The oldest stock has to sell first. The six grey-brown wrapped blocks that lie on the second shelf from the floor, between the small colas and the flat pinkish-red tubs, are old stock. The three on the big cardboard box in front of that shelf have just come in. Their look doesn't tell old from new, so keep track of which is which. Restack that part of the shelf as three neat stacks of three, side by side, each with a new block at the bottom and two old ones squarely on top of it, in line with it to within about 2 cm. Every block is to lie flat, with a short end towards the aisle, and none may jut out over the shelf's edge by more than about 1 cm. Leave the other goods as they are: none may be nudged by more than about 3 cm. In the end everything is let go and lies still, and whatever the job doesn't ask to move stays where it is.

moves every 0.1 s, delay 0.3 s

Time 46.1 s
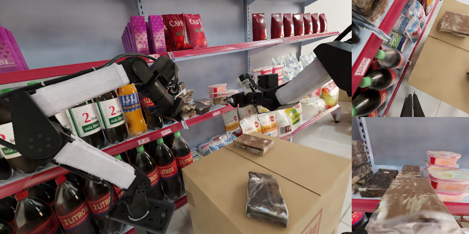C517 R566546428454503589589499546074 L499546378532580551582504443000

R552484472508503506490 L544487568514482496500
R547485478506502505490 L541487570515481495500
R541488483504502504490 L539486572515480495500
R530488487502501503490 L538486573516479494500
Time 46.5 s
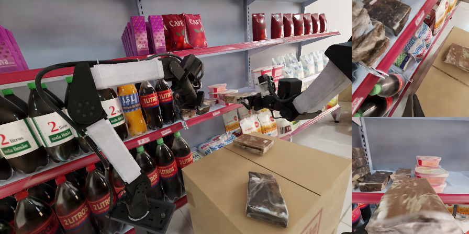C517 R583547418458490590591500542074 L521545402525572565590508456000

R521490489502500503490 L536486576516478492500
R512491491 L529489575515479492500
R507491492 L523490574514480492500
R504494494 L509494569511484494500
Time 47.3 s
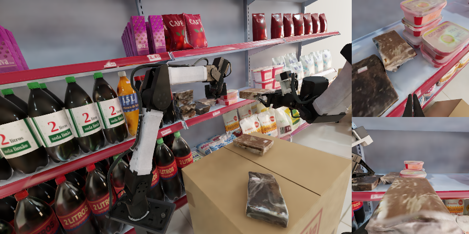C517 R596545415460486591591501540074 L547542443512550586599502485000

R505494496 L492509543
R504493496 L496510534
R502492497 L497509529
R501492497 L497507522
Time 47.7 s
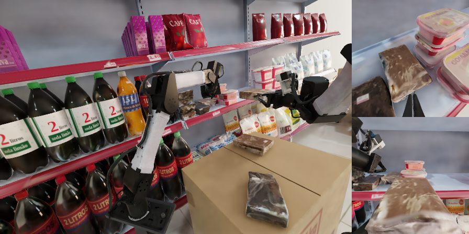C517 R597545415460486591591502541074 L543543460507547588600500492000

R500493498 L496506518
R501496499 L495506514
L495505512
R501502501 L496505509
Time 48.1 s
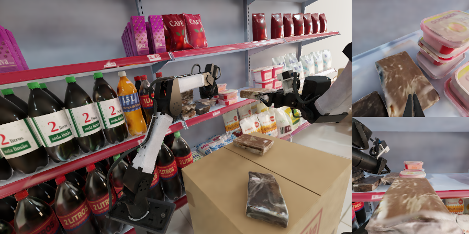C517 R597544414461485591591503540074 L543545468508546588600500491000

R501502501 L496505508
L497505507
L496505507
L496505506
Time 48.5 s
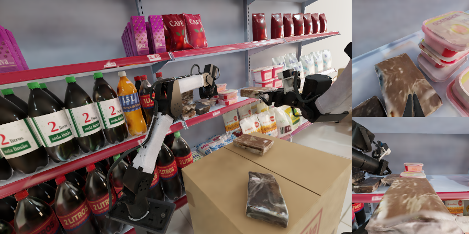C517 R597543414461484591592502540074 L543545469508546588600500491000

L497503504
hold
hold
hold
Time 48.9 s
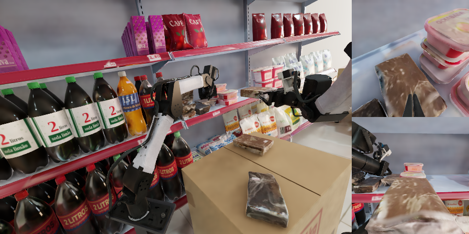C517 R597543414461484591592502540074 L541547471508547588600501491000

hold
hold
hold
L500502499
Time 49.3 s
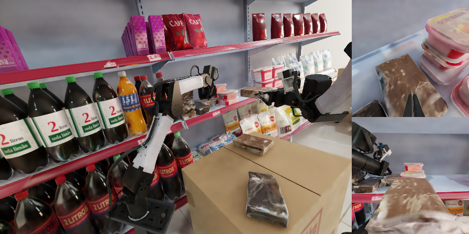C517 R597543414461484591592502540074 L541547471508546588600501491000

L500506499
L499510499
L498515498
L496516496
L496511495
L495504495
L495506494
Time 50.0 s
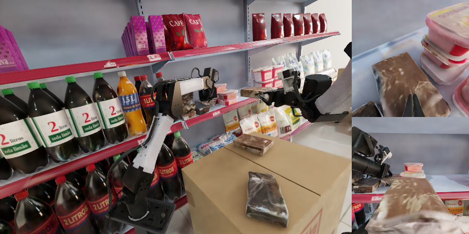C517 R597543414461484591592502540074 L542550472508546588600501491000

L495508494
L495509494
L495511494497500502500
L495513494497500502500
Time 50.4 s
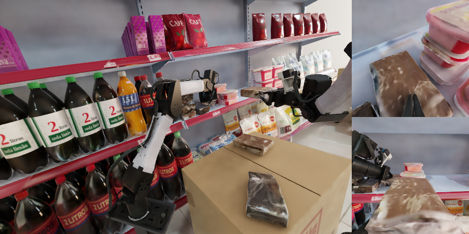C517 R597543414461484591592502540074 L542551472508545589600499491000

L495514494497500502500
L495516494497500502500
L495518494496500502500
L495519494496500503500
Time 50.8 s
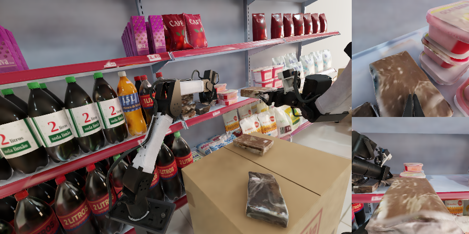C517 R597543414461484591592502540074 L542551472509544589600499491000

L495521494496500503500
L495522494496500503500
L497524492495500503500
L498525490495500504500
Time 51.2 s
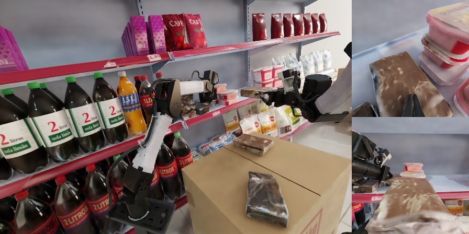C517 R597543414461484591592502540074 L542551472509543590600498491000

L500526488495500504500
L501528487494500504500
L501529486494499504500
L502530484494499504500
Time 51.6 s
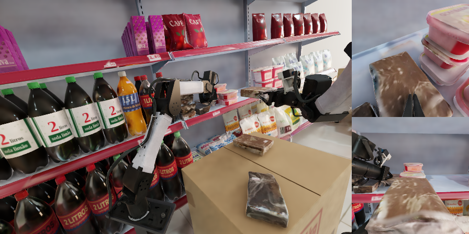C517 R597543414461484591592502540074 L542551472509542590600497491000

L504531483494500505500
L506533481493500505500
L508534480493500504500
L509535479493501504500
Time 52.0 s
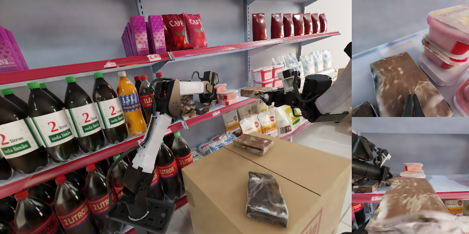C517 R597543414461484591592502540074 L542551472509541591600497492000

L509534480493501504500
L508535482492502504500
L508536483492502504500
L508538484492503503500
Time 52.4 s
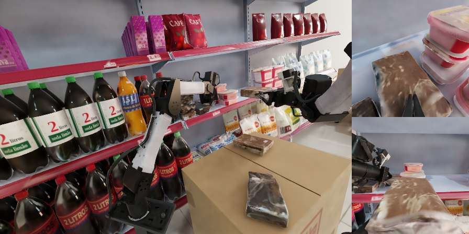C517 R597543414461484591592502540074 L542551471506540592600498494000

L508539484492503503500
L508540483491503504500
L508541484491503504500
L508542484491503504500
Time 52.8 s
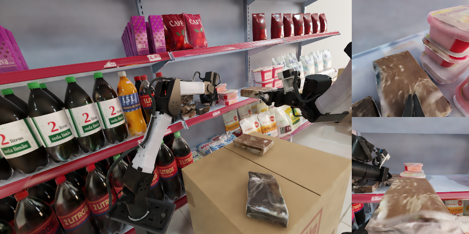C517 R597543414461484591592502540074 L542551471506539592600498494000

L508543484491503504500
L508544484491503504500
L508545484490503504500
L508546484490503505500
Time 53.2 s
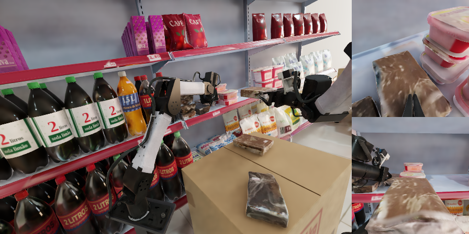C517 R597543414461485591592503540074 L542551471506538592600498494000

L508546484490503505500
L510547483488503505500
L512550481486503505500
L514550481485503505500
L516552482484503504500
L518553483484503504500
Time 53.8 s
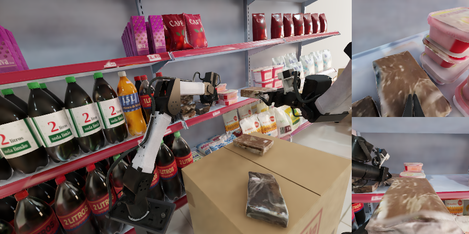C517 R597543414461485591592503540074 L542551470506539592600497495000

L519555483484504503500
L521557482484504503500
L523559481483505504500
L524560479484505504500
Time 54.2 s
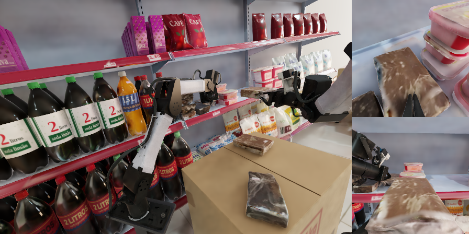C517 R597543414461485591592503540074 L542551469504544590600498496000

L525561477486506503500
L527562475487506503500
L526563475487507504500
L524565476486507505500
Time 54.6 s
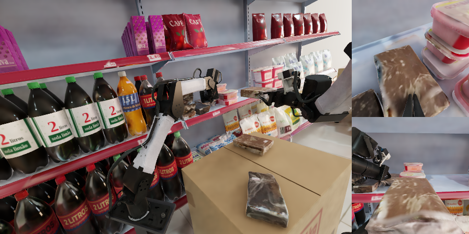C517 R597543414461485591592503540074 L542551469503548588600498498000

L522566478485508505500
L522565478485508504500
L522566478485508504500
L522567478485508504500
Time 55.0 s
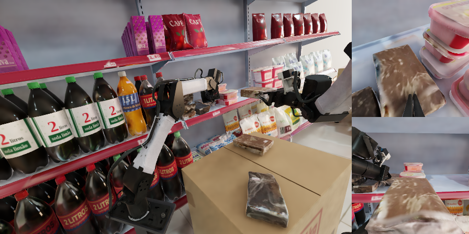C517 R597543414461485591592503540074 L543551468502546589600498499000

L522568478485508504500
L522568478485508505500
L521568478485508505500
L521568478484508505500
L521568478484508505500
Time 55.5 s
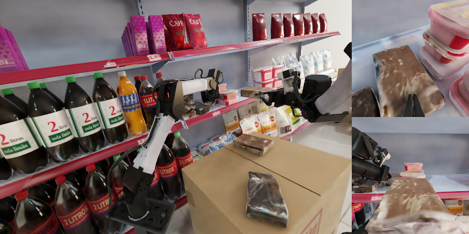C517 R597543414461485591592503540074 L543551468502546589600497499000

L521569478484509505500
L521570478484509505500
L500500500500500500500
hold
L501503499
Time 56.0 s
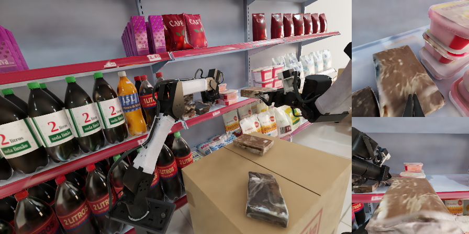C517 R597543414461485591592503540074 L543551468502545589600497500000

L503504498
L503504498
L503502498
L503501499
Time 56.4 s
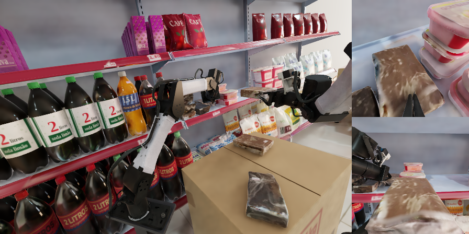C517 R597543414461485591592503540074 L543551468502546589600497499000

L501497500
L500494501500501500500
L497493504500503501500
L492493506500505502500
L489496508499506502500
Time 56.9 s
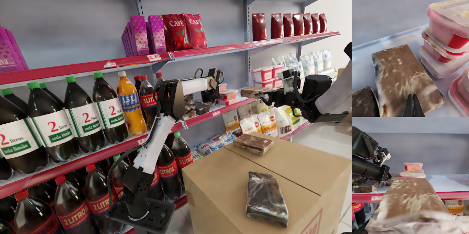C517 R597543414461485591592503540074 L544551468502547588600498499000

L488498509499506502500
L492501504499505502500
L496503500500504502500
L499503496500503502500
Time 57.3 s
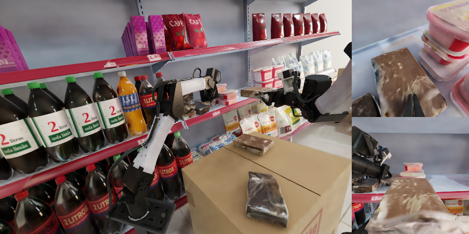C517 R597543414461485591592503540074 L542551471506548588600499494000

L499505494
L498504494
L498504494
L498504494
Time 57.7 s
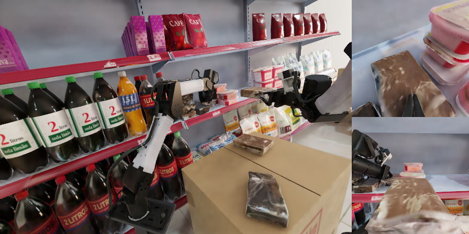C517 R597543414461485591592503540074 L542551473507546588600500492000

L498504494
L498504494
L498504494
L498504495
L499504496
L500504497
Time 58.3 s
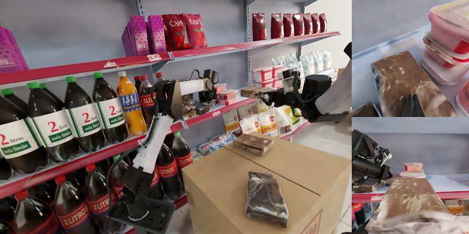C517 R597543414461485591592503540074 L541551472508546588600500491000

L500504498
L500504499
L500507500
L501512498
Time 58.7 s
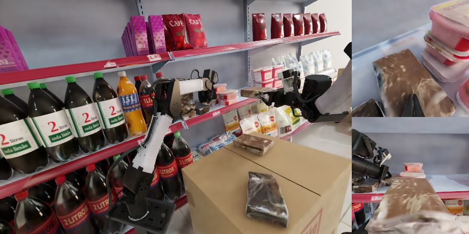C517 R597543414461485591592503540074 L541551471508547588600501491000

L504516496
L505520494
L508522491
L511523489497500502500
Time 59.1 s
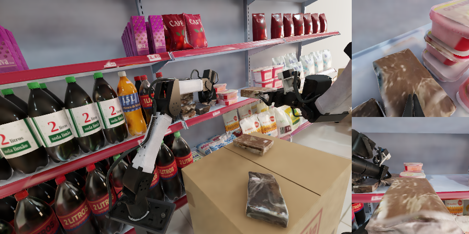C517 R597543414461485591592503540074 L541551471508546589600500491000

L515525486496500502500
L517527485496501502500
L518528485495501501500
L519530485494502501500
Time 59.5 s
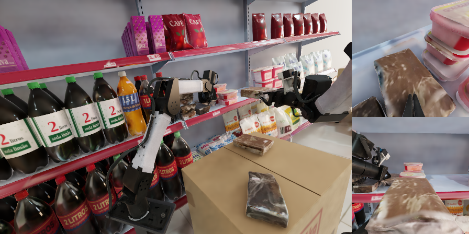C517 R597543414461485591592503540074 L541551471507544590600500492000

L520531486494502501500
L520533486493503501500
L521534486493503501500
L522536485492504501500
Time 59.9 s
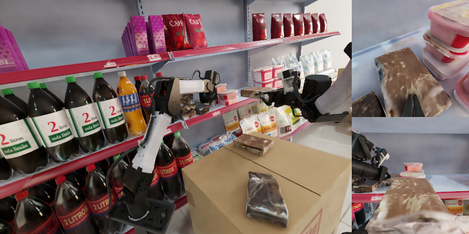C517 R598543414461485591592503540074 L541551469505543590600500494000

L523538485492504501500
L524539484491504501500
L525541484491505501500
L525542484490505501500
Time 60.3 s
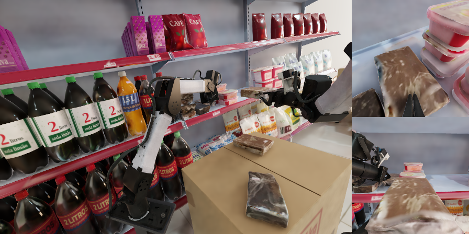C517 R597543414461485591592503540074 L542551468504543590600500495000

L526544484490505501500
L527545483490506501500
L528546484490506501500
L528548484489506502500
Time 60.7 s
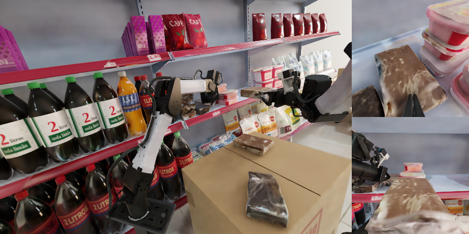C517 R598543414461485591592503540074 L542551467503543590600500496000

L529549483489506502500
L529550484489506501500
L529552485489506501500
L529553485489506501500
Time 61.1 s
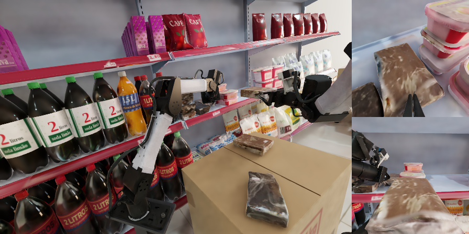C517 R598543414461485591592503540074 L543551465503544590600500497000

L530555484488506502500
L531556484488506502500
L532558484488506502500
L527549489491504500500
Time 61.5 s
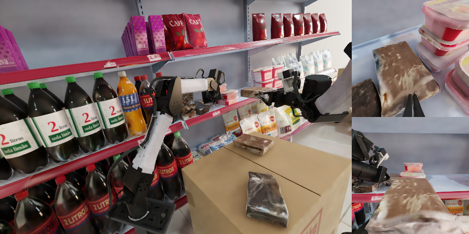C517 R598543414461485591592503540074 L544551464503545589600499497000

L524547491491503499500
L523546491491503499500
L524546491491503498500
L524545491491503498500
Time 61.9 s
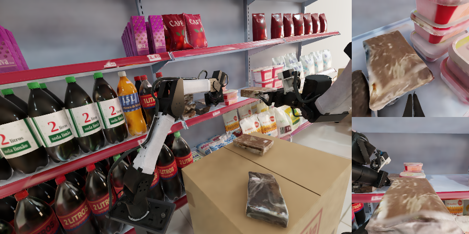C517 R598543414461485591592503540074 L547556461504550587600503494000

L524545491491503498500
L524545491491503497500
L525544487491503497500
L527544483491503497500
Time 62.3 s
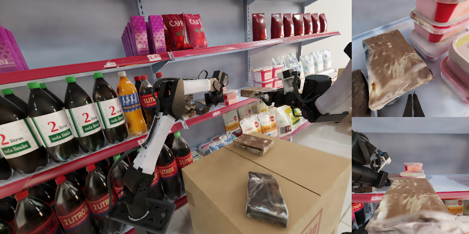C517 R598543414461485591592503540074 L547556461503551586600504494000

L529544479491503497500
L530544476492503497500
L523530481496501497500
L519525481496501498500
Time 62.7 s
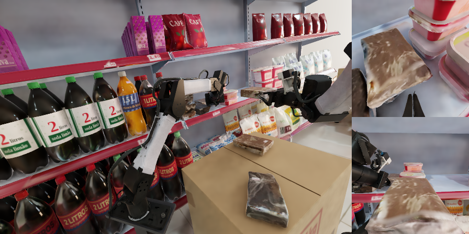C517 R598543414461485591592503540074 L549558459504553585600503493000

L520525477495502499500
L522525474494503500500
L522524475494504499500
L521524477494504499500
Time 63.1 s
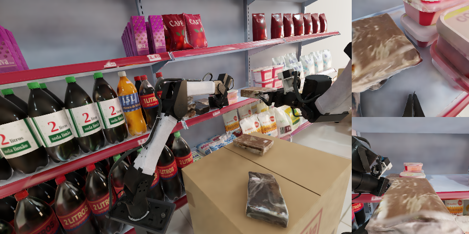C517 R598543414461485591592503540074 L552561456504553584600501494000

L520524478494504500500
L519524479495504500500
L519524478495504500500
L520524478494504500500
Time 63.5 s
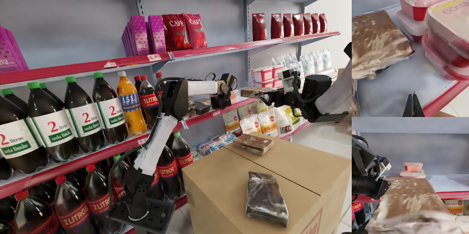C517 R598543414461485591592503540074 L554561452504553585600501495000

L519524481494504499500
L517523484494504499500
L516524486494504499500
L513515492497502498500
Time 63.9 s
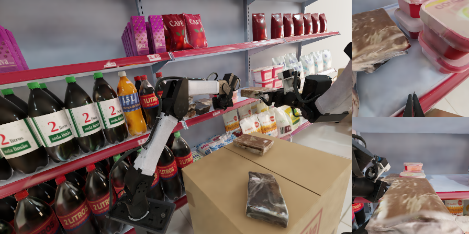C517 R598543414461485591592503540074 L555561449504553585600502495000

L509503499501499497500
L508502500501498497500
L509503499502498497500
L509501498502499498500
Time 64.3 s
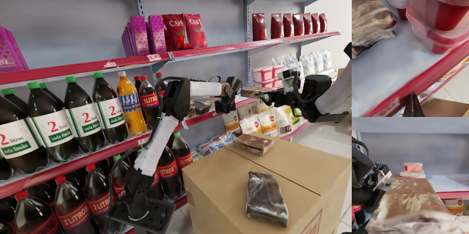C517 R598543414461485591592503540074 L558568445507559580599503489000

L508496499503499497500
L507496499503499498500
L506498499503498498500
L505500499502498499500
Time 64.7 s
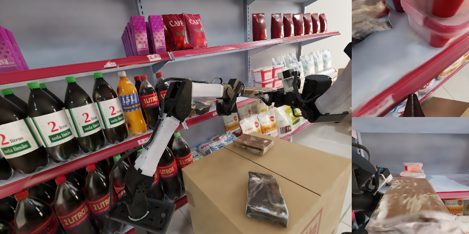C517 R598543414461485591592503540074 L559570444507560579599502489000

L505501499502498499500
L503500501503498499500
L502497502503498499500
L501496502503498500500
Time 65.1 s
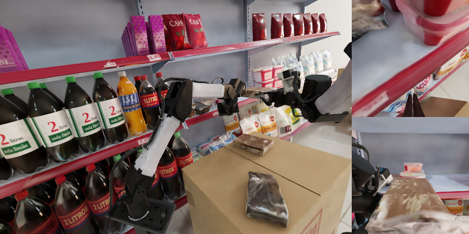C517 R598543414461485591592503540074 L561571443508560579599501489000

L500497502502498500500
L500497502503498500500
L501497502502498500500
L501497501
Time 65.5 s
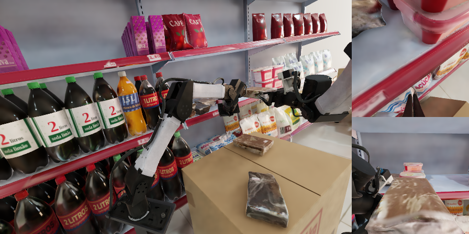C517 R598543414461485591592503540074 L561571443508560580599501489000

L501497501
L501494502
L501492502
L501493501
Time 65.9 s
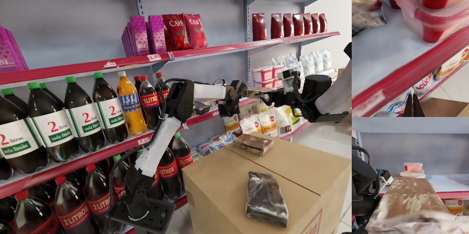C517 R598543414461485591592503540074 L561572443507559580600502490000

L500496501
L500497501
hold
hold
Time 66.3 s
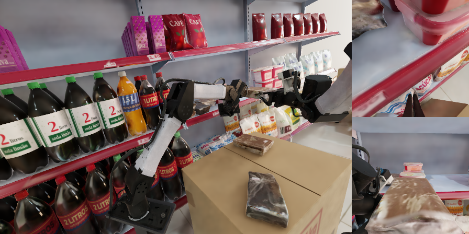C517 R598543414461485591592503540074 L561571443507559581600501491000

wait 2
L505499496
L509499491
L509496484
L507495477
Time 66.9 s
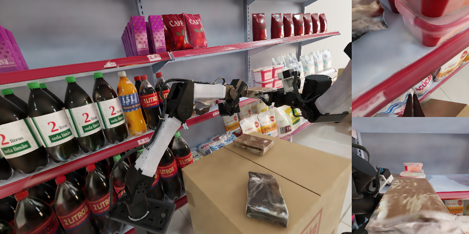C517 R598543414461485591592503540074 L561570443507559581600501491000

L497484472
L488472470
L472458466501500499500
L462445465502501497500
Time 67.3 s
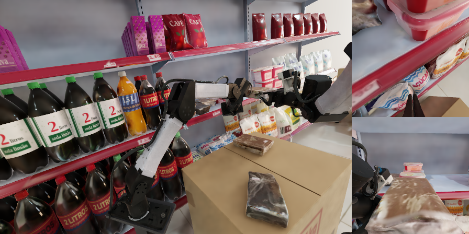C517 R598543414461485591592503540074 L564570438507559580599502490000

L446446461501504497500
L436454458499506498500
R488500497 L433466453497510500500
R475499495 L436474450495514502500
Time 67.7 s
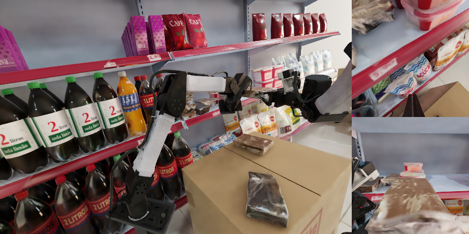C517 R598543414461485591592503540074 L556561428507561579599503489000

R461499492500499500490 L440481446493519503500
R447499488 L442485443492522504500
R440494485501497499490 L444489440492526504500
R441487483502498499490 L446492439492528504500
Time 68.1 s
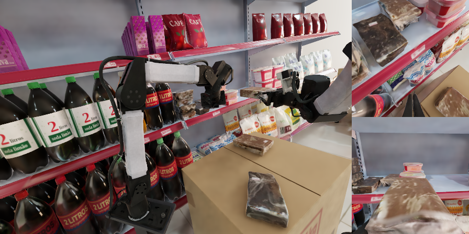C517 R595544414462485591592503539074 L535548412514562577598502481000

R446485484503499499490 L450496437493531503500
R450487486 L454498436494534502500
R453491487501500499490 L462502440495533502500
R454493486 L469504444496532502500
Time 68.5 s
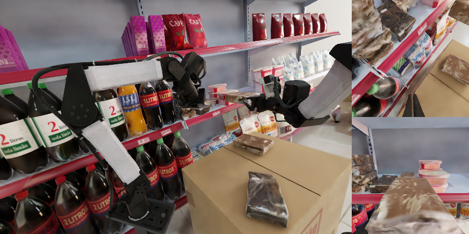C517 R573544412456486588589503545074 L513540391531568566590502456000

R459492486501500500490 L480507456497527502500
R463489486 L487509466497523501500
R473489487 L494510477498517501500
R481489489 L498513483497513501500
